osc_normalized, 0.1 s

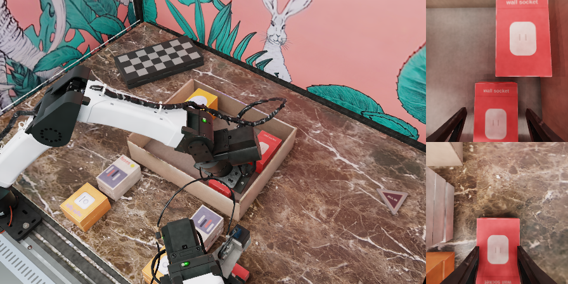R 156 -210 29, 49 -4 -87, -1 -100 4, 52. L 378 -68 32, 48 2 -87, 3 -100 -1, 83. Camera -98 -377 813, 52 39 -76, 60 -80 0

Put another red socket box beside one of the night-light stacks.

[-0.001, 0.000, 0.003, 0.006, -0.002, 0.004, 0.07, -0.002, -0.002, 0.005, 0.000, 0.000, 0.000, -0.75]
